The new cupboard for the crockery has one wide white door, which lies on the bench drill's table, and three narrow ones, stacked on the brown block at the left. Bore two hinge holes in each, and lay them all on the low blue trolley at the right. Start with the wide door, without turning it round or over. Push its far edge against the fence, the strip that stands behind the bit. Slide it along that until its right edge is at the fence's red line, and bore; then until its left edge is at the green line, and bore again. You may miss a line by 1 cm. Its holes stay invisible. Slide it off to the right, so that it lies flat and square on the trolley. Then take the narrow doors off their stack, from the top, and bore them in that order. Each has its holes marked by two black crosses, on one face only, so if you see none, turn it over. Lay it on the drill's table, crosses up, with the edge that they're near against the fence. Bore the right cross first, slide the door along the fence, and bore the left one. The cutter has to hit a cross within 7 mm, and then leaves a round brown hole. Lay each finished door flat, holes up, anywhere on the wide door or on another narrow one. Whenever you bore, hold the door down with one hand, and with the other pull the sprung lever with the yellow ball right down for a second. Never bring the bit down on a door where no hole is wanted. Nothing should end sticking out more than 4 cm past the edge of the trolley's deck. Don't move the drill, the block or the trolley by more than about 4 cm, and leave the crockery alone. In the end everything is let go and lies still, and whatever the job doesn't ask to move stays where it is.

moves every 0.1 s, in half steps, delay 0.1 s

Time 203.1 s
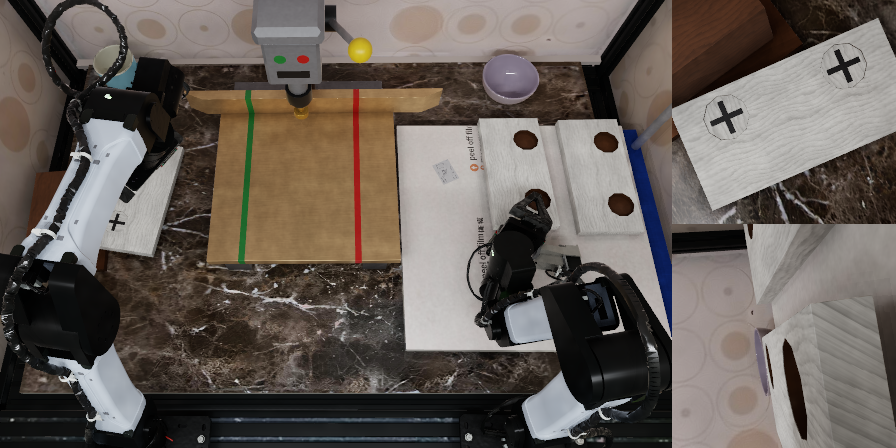C568 R585713343543525587486597479073 L416691350452585521550507586091

R486604385419472483500
R483630359396460471500
R482648345380448460500
R487590366386438451500
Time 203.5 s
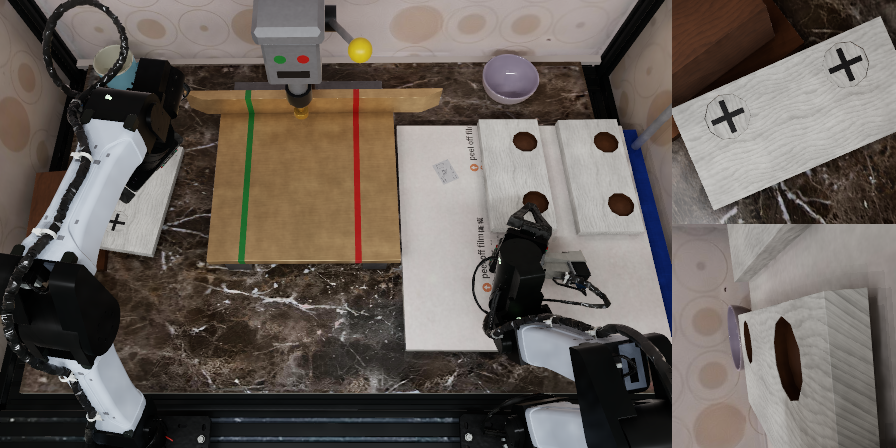C568 R582713335533537587494592462073 L416692350452585520550508586091

R492532388395430446500
R500456430412434440500
R501402463424432435500
R472400466438432427500
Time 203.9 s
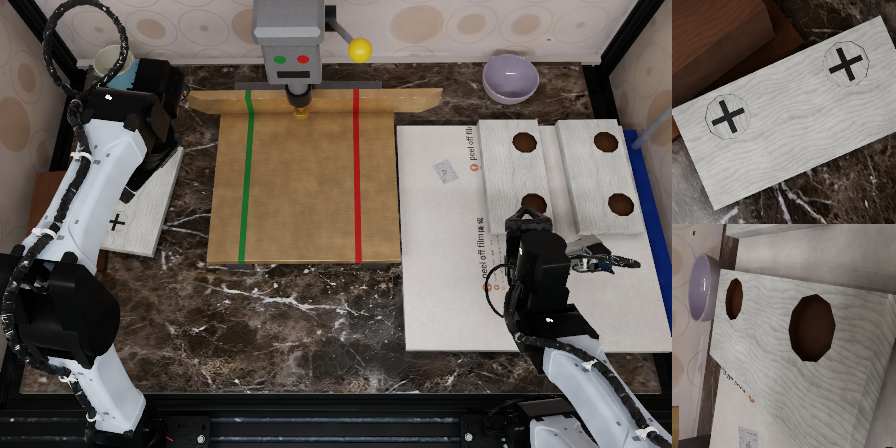C568 R580701332522550584525580446073 L416692350452585520551508586091

R445428457447432425500
R414478441454432424489
R405488443463434422489
R413470452478444422494
